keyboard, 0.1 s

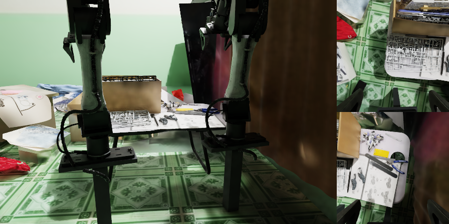R 191 13 1072, -14 87 46, 96 1 27, 94. L -293 48 924, -7 91 40, 97 -3 23, 90. Camera 315, 0 26 97, 100 1 0

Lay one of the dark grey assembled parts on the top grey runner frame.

L> d12 f9 w2 x6
